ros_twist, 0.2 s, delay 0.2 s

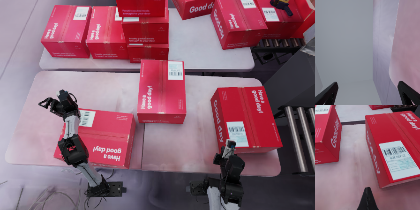R 182 -346 287, 82 -16 -55, -20 -98 -1, 0. L 447 651 231, 10 98 -17, -2 -17 -99, 94. Camera -17 0 1248, 42 -1 -91, -1 -100 1

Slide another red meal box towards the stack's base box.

right_twist: {linear: {x: 0.000, y: 0.000, z: 0.000}, angular: {x: 0.00, y: 0.00, z: 0.00}}
right_gripper: {position: 0.000}
left_twist: {linear: {x: 0.048, y: -0.056, z: 0.049}, angular: {x: -0.01, y: 0.04, z: -0.29}}
left_gripper: {position: 0.095}
